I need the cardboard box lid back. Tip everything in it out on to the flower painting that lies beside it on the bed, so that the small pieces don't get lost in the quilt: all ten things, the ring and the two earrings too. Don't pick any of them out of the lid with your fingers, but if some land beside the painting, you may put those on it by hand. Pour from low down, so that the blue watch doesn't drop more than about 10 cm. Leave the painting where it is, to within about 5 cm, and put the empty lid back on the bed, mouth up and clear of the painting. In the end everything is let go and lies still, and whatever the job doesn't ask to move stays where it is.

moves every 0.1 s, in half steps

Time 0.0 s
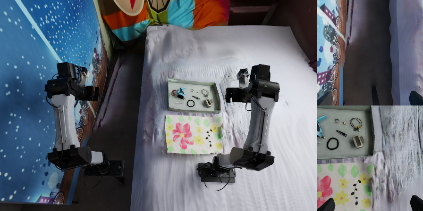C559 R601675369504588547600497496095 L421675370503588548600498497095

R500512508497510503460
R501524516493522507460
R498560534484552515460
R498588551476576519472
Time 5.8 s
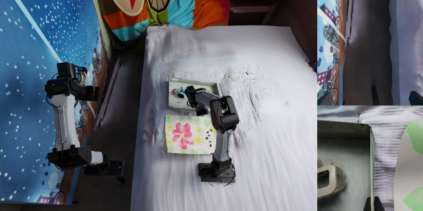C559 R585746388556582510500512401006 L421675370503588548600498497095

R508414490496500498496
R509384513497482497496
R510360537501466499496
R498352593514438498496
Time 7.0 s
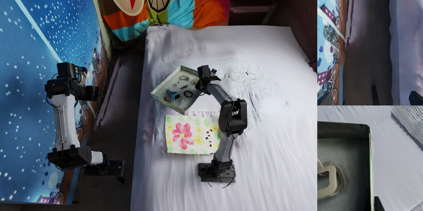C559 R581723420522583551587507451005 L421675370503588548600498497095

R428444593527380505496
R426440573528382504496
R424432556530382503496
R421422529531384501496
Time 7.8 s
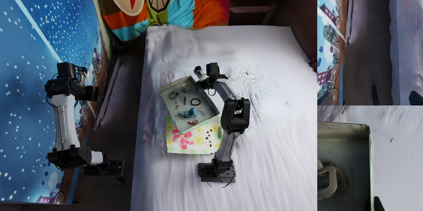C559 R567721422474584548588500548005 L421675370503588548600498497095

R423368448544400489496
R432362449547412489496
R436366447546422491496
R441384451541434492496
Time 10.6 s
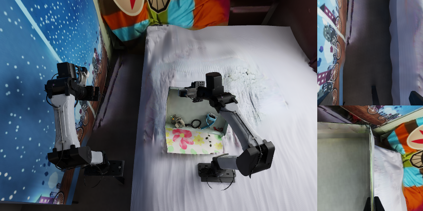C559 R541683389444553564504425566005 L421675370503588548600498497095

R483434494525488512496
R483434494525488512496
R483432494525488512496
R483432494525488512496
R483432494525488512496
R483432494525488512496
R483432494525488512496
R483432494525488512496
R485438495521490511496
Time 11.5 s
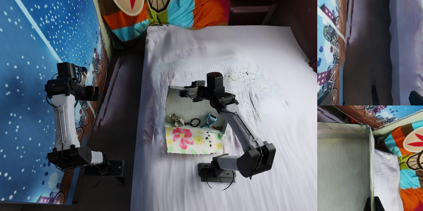C559 R540679388441549565504422563005 L421675370503588548600498497095

R487454498515492508496
R491472502510496505496
R496482504506498503496
R496482504506498503496
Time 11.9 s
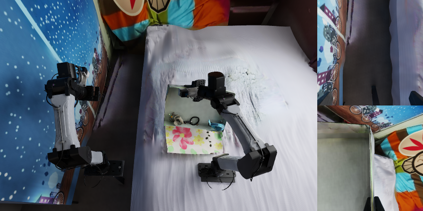C559 R540676388439546565504420560005 L421675370503588548600498497095

R497482506506498503496
R497484506506498503496
R497484506507500502496
R498484507
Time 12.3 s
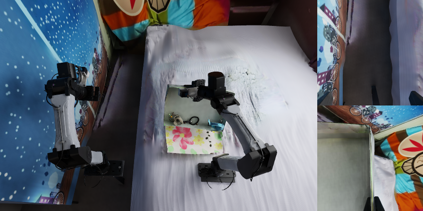C559 R539676388438545564504420560005 L421675370503588548600498497095

R500486506
R500486506
R500488506
R500488506
R497480503511498501496
R494474500520498501496
R489468485531494501496
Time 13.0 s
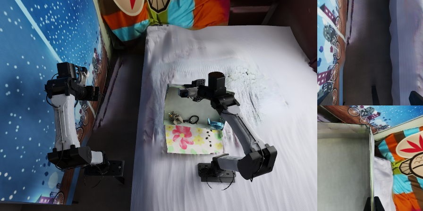C559 R539675387437542565504418557005 L421675370503588548600498497095

R486468472541492500496
R489468464545494499496
R492468464548496499496
R497468467548500499496
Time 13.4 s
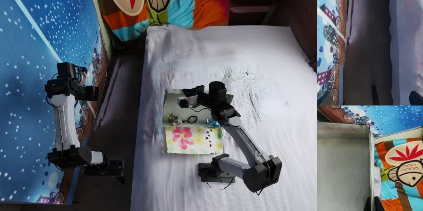C559 R536674379433531567501409542005 L421675370503588548600498497095

R501468469548502499496
R503468468547502501496
R506468465547502501496
R505468463545504502496
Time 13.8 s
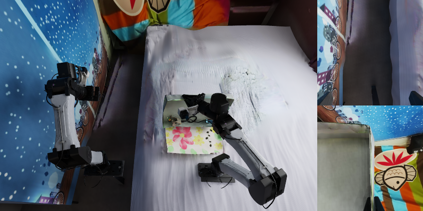C559 R536674370431519569500403526005 L421675370503588548600498497095

R506468462545504502496
R509466462544506503496
R512466462544508503496
R513468464542510502496
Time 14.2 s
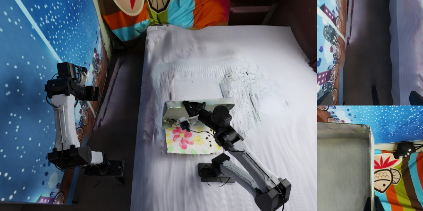C559 R535674360429507570500400510005 L421675370503588548600498497095

R516470464541510503496
R519474467541514503496
R523478468539516505496
R523482468539518505496
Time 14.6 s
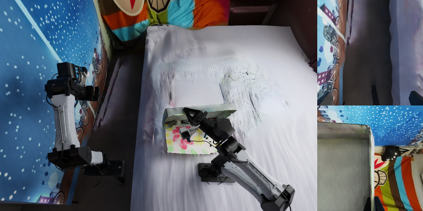C559 R536674351428495570501400493005 L421675370503588548600498497095

R527484470538520506496
R524486470537520505496
R524490470537520505496
R527486467539520505496
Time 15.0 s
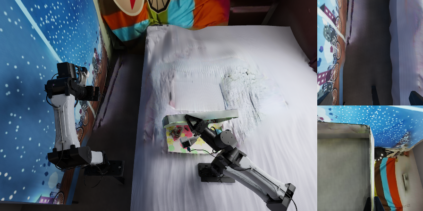C559 R537675342429481568503403477005 L421675370503588548600498497095

R527484464541518506496
R529470463542516510496
R527458462543512515496
R530440467539510522496
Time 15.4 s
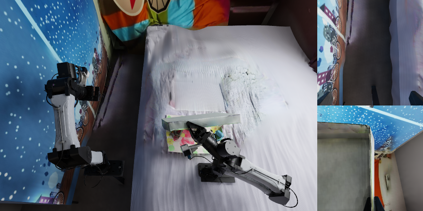C559 R538674334430466562507409459005 L421675370503588548600498497095

R531426472536506527496
R530432486526506522496
R527446494519506518496
R519466497511504512496
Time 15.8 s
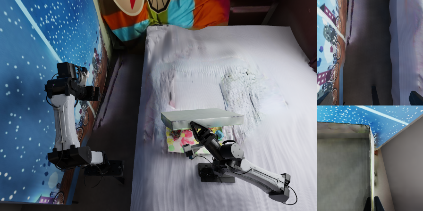C559 R541667331434453559515415449005 L421675370503588548600498497095

R511476498507504507496
R509482498507502505496
R507484499506504503496
R507486499504502504496
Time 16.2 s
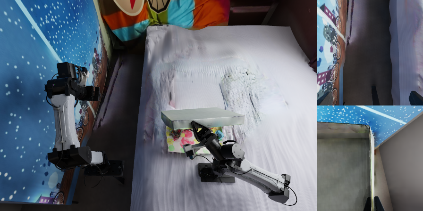C559 R542666331435452558516416448005 L421675370503588548600498497095

R506486500
R507486502504504504496
R506486500
R506488500
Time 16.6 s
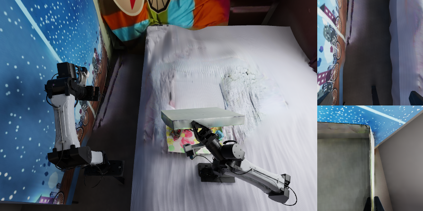C559 R542665331435451558516417447005 L421675370503588548600498497095

R504490502
R504492502
R504492502
R504492502
R506492503
R506492503
R506492503
R504492502
R506492503
R506492503
R506492503
R506492503
R506492503
R506492503
R504492502
R506492503
R502500523486506497496
R498506540469510493496
R506486563449516495496
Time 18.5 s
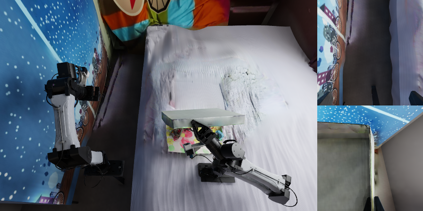C559 R542665333435456561514413452005 L421675370503588548600498497095

R515462579435522500496
R539444600420536513496
R553442611411544521496
R563460613409552531496
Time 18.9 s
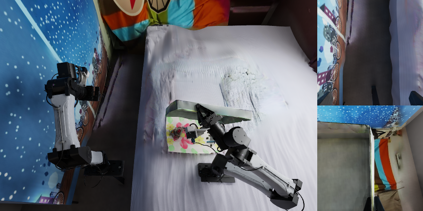C559 R547651347449477583515403482005 L421675370503588548600498497095

R566478611410556538496
R569504599417558546496
R575514594423562549496
R578524583434564549496
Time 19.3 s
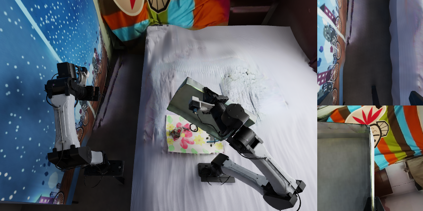C559 R557646363476505597534407513005 L421675370503588548600498497095

R576524574445564550496
R557520554463550536496
R543510539478536526496
R529504520489524515496
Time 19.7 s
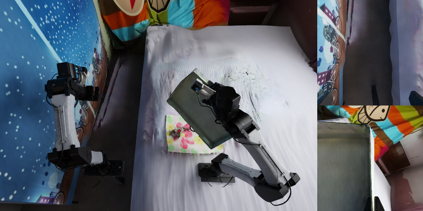C559 R563650373495523597551417522005 L421675370503588548600498497095

R522498510495516510496
R517490504500512508496
R515488505501510507496
R514488506501510504496
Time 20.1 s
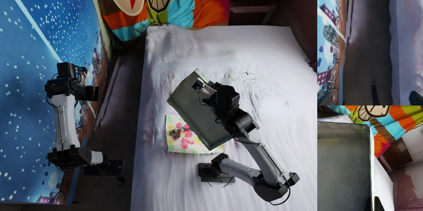C559 R564651373497525597553419523005 L421675370503588548600498497095

R513486505501510504496
R511486506501508504496
R511486506503508503496
R510490508503508503496
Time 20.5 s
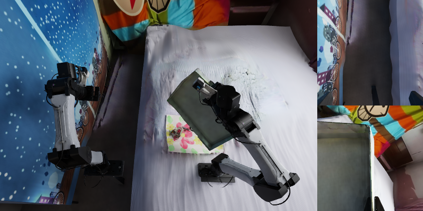C559 R565650373497525597554419522005 L421675370503588548600498497095

R510490508503508503496
R510490508503508503496
R508490506503508503496
R510490508503508503496
R508490506503508503496
R508490506501508504496
R508490506501508504496
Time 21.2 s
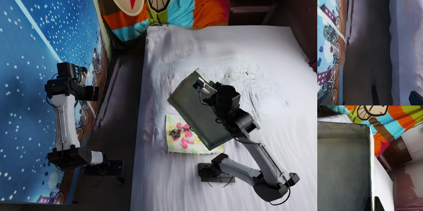C559 R565650373498524597554419522005 L421675370503588548600498497095

R507490507503506503496
R507492505501506501496
R507492505501506501496
R507492505501506501496
R507492505501506501496
R507492505501506501496
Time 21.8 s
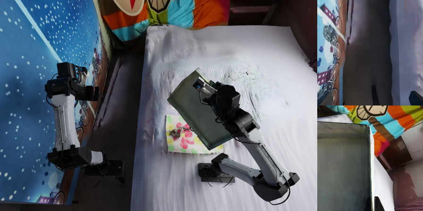C559 R565650373498524597554419521005 L421675370503588548600498497095

R507492505
R506494503
R504496502
hold
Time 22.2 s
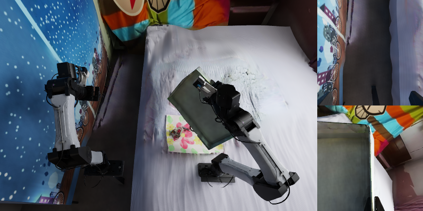C559 R565649374500524597555419520005 L421675370503588548600498497095

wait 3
R512516508492512515496
R522532512483524529496
R541558527474546551496
R554576535466564566496
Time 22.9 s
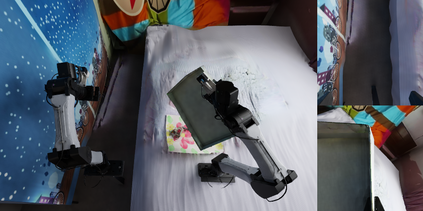C559 R570652376509531595570430516005 L421675370503588548600498497095

R560600540465578578496
R559616538468586581496
R555636528472592579496
R557630515481598577496
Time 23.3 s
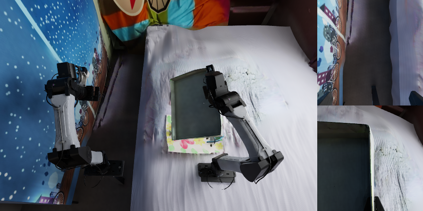C559 R578671385531555577592461491005 L421675370503588548600498497095

R551626508491604573496
R547628504495608569496
R535630500501610564496
R530630497506614557496
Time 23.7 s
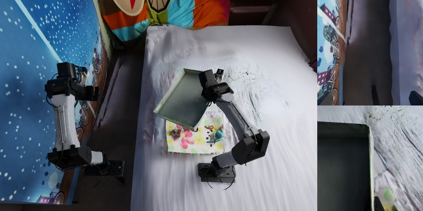C559 R584692388545572553583489445005 L421675370503588548600498497095

R519630497512616552496
R513632496515620546496
R504638499518618540496
R499642501518616538496
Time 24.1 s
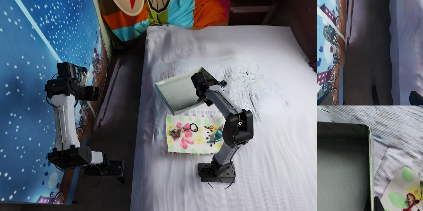C559 R585714391552580530541507409005 L421675370503588548600498497095

R491640511520598531496
R486634523523584525496
R488620516518558514496
R494610508510538508496
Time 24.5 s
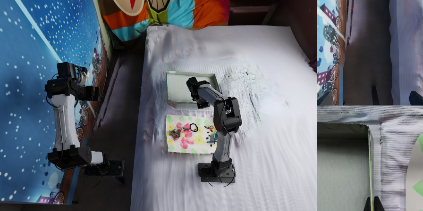C559 R583735395552584517503519402005 L421675370503588548600498497095

R500590492499518501496
R505584473487504498496
R510568461480500496496
R510554458479498495496
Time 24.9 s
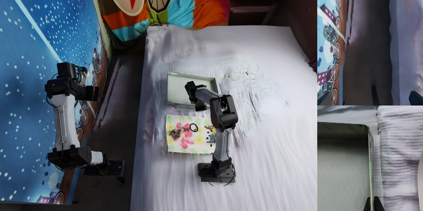C559 R583745396552584516498520402005 L421675370503588548600498497095

R513528464482498492496
R514510468485496489496
R514508468485496489496
R514508468485496489496
R514508468485496489496
R514508468485496489496
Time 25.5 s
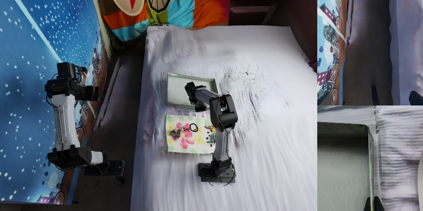C559 R583746395552584515498519402005 L421675370503588548600498497095

R514508468485496489496
R514506471485498489496
R511504476488498492496
R508502485492500494496
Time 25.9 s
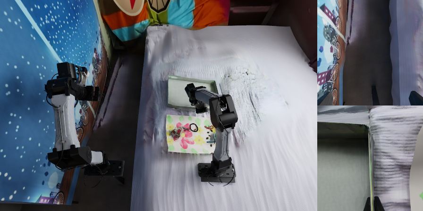C559 R584747393554583512499515401005 L421675370503588548600498497095

R506502489493500495496
R506502489494500497496
R506502489494500497496
R505502490494500497496
R503502489494500497496
R503502489494500497496
R505502490494500497496
R505502490494500497496
R505504490494500497496
R503502489494500497496
R505502490494500497496
R505504490494500497496
R505504490494500497496
R505502490494500497496
R505502490494500497496
R505502490494500497496
R503504489494500497496
R503502489494500497529
R505502490494500497529
R505504490494500497520
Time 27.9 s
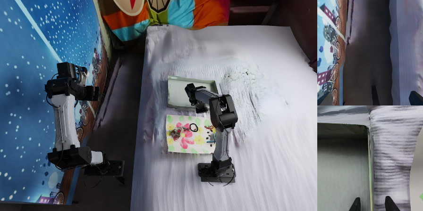C559 R585747393555583513499516401032 L421675370503588548600498497095

R503504489493500498500
R503504489493500498500
R501506489493500498500
R503486486494500500500
R505468485493500501500
R510418478493500498500
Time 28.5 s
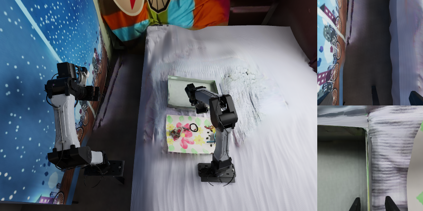C559 R585746392556582511499513401032 L421675370503588548600498497095

R512370475494498497500
R510334475505504517500
R510324469510508534500
R505334458512510554500
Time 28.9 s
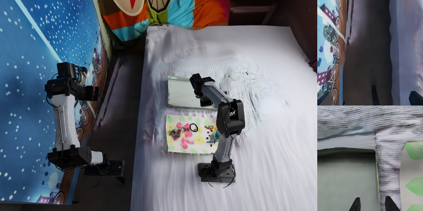C559 R587721392550585517494522403032 L421675370503588548600498497095

R494350449512508570500
R479368441511502571500
R469378439514496569500
R463412450509492554500
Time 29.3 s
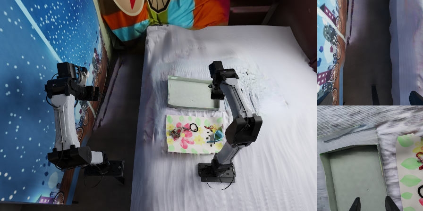C559 R589698387525593527481532407032 L421675370503588548600498497095

R462438459507490543500
R467472473500490530500
R474488483498490521500
R478490490499492514500
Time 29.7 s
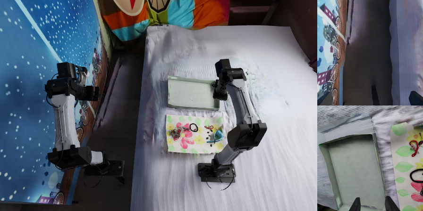C559 R587694383514595527479530407032 L421675370503588548600498497095

R482488495501494510500
R485488495502494509500
R486488497502494509500
R486488497502494509500
R485488498502494509500
R485488498502494509500
R485488498504494510500
R485488498504494510500
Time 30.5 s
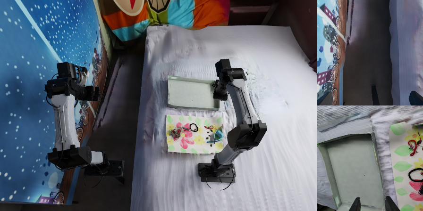C559 R586694383513595527479529407032 L421675370503588548600498497095

R485490498502494509500
R486488499502496509500
R486488499502496509500
R486488499502496509500
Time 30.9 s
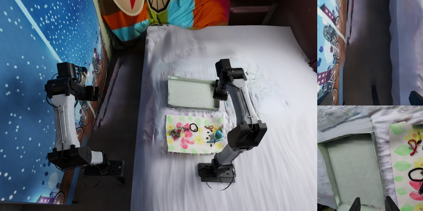C559 R586694383513595527479529407032 L421675370503588548600498497095

R486490499502496509500
R486492499502496509500
R487494498502496509500
R490494498501496507500
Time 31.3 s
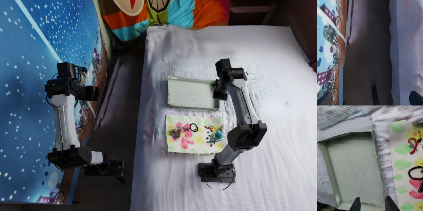C559 R586693383511596527479529407032 L421675370503588548600498497095

R490494498503496506500
R490494498503496506500
R490494498503496506500
R493494498503496506500
R493494498503496506500
R493494498503496506500
R502504496498496504500
R510514493497494503500
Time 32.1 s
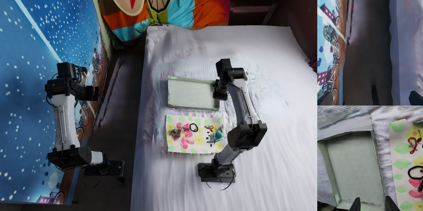C559 R586694383511596527480529406032 L421675370503588548600498497095

R536542483490492498500
R555566477482488495500
R568580468478484493500
R570582466479480495500
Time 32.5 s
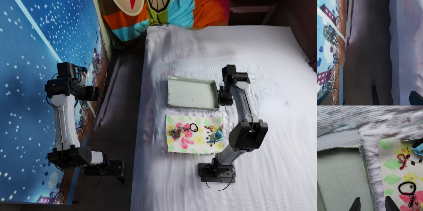C559 R596705377513598515482517403032 L421675370503588548600498497095

R566584459479476498500
R564580455480476499500
R553570454483476499500
R545564454484476501500
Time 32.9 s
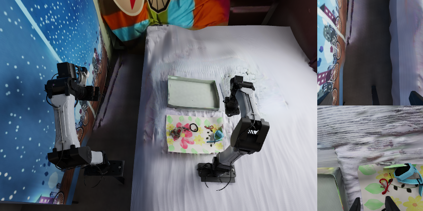C559 R607719368513599501489502401032 L421675370503588548600498497095

R530546467490478501500
R521530478496482501500
R510512493501488499500
R503504500503492500500
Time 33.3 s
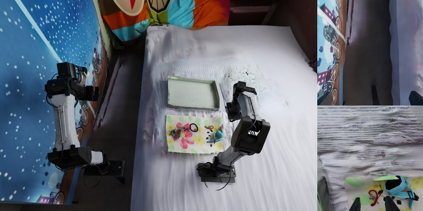C559 R611724364512599497496497400032 L421675370503588548600498497095

R500500503503494500500
hold
hold
hold
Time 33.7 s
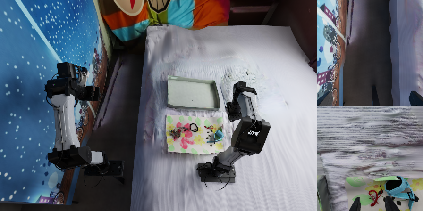C559 R611724364512599497498498400032 L421675370503588548600498497095

R505514493503502506534
R509526486504506510534
R514552477503510521517
R515566475504512531500
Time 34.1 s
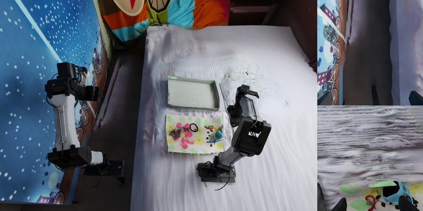C559 R614729360507600496493497400066 L421675370503588548600498497095

R512578478507512534500
R505584485508510536500
R493586495508502533500
R486584502507498529500
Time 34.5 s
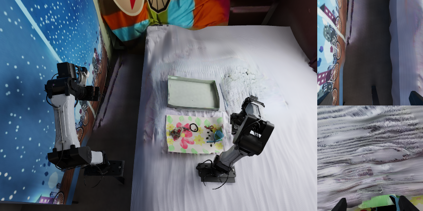C559 R616741355491600498486497401066 L421675370503588548600498497095

R478570512508494520500
R474558513508494515500
R471542516507496510500
R468532513505498509500
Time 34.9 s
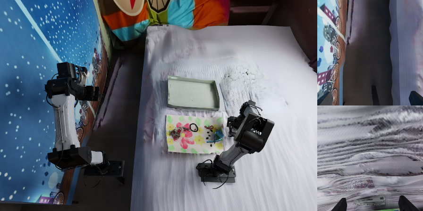C559 R613748355486599500488499401066 L421675370503588548600498497095

R467524511501500507500
R466520507500502506500
R469516504498504507500
R469514501498504507500
